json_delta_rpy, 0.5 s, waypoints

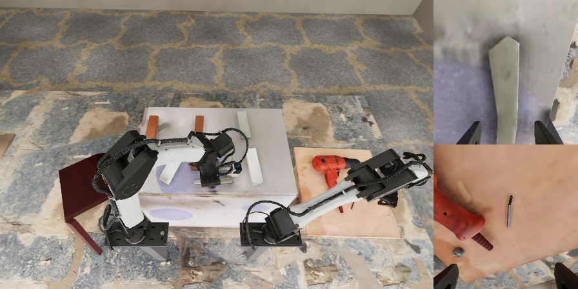R 160 -658 103, 4 7 -100, -53 -85 -8, 93. L 191 -26 176, 0 -12 -99, -100 -9 1, 51. Camera -186 -30 1007, 55 -1 -84, 0 -100 2

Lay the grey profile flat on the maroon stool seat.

{"right": {"position": {"x": 0.0, "y": 0.2, "z": 0.4}, "rotation": {"roll": -0.3, "pitch": -0.1, "yaw": -0.2}, "grip": 1.00}, "left": {"position": {"x": 2.0, "y": -2.0, "z": -6.0}, "rotation": {"roll": 0.1, "pitch": -0.2, "yaw": 0.5}}}
